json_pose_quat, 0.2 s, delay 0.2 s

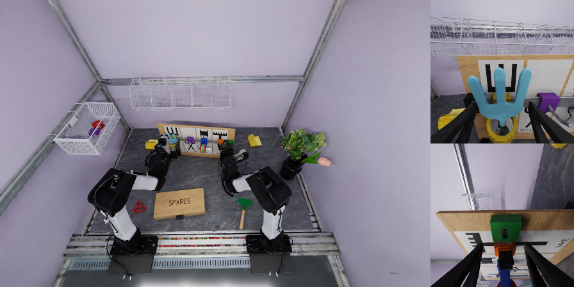R 448 -122 177, 100 2 0, 0 1 -100, 64. L 463 172 200, 99 -12 8, -12 -99 -1, 80. Camera -120 -66 886, 63 0 -77, -1 -100 -1
{"right": {"position": [0.448, -0.122, 0.177], "rotation": [0.509, -0.503, 0.495, -0.492], "gripper": 0.064}, "left": {"position": [0.463, 0.172, 0.200], "rotation": [0.042, 0.677, -0.043, 0.734], "gripper": 0.080}}

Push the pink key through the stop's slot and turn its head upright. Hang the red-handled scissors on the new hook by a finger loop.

{"right": {"position": [0.453, -0.143, 0.175], "rotation": [0.487, -0.488, 0.514, -0.510]}, "left": {"position": [0.454, 0.173, 0.204], "rotation": [0.043, 0.668, -0.041, 0.742]}}
